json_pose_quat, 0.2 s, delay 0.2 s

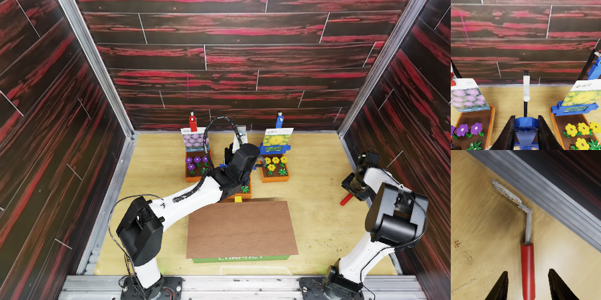R 350 -486 55, 21 -27 -94, -79 -61 0, 45. L 419 5 294, 97 -3 -25, -3 -100 1, 26. Camera -116 53 914, 63 0 -78, 0 -100 0
{"right": {"position": [0.350, -0.486, 0.055], "rotation": [0.076, 0.885, -0.433, 0.154], "gripper": 0.045}, "left": {"position": [0.419, 0.005, 0.294], "rotation": [0.011, 0.791, -0.008, 0.612], "gripper": 0.026}}

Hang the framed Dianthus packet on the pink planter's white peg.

{"right": {"position": [0.352, -0.490, 0.039], "rotation": [0.079, 0.887, -0.428, 0.156]}, "left": {"position": [0.424, 0.004, 0.297], "rotation": [0.009, 0.800, -0.008, 0.600], "gripper": 0.015}}
